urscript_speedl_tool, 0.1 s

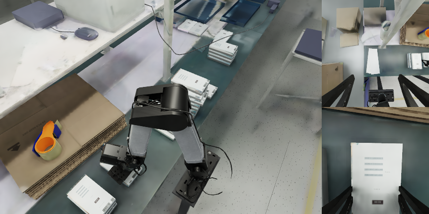R -148 811 340, -31 92 23, 56 -1 83, 84. L -468 412 -116, -40 87 30, 58 -1 81, 94. Camera 834, 1 77 63, 100 -1 0

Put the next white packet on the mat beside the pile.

speedl(in_tool([0.005, 0.000, 0.003, 0.00, 0.00, 0.00]), a=5) # right
rq_move(46) # right
speedl(in_tool([0.000, 0.000, 0.000, 0.00, 0.00, 0.00]), a=5) # left
rq_move(0) # left
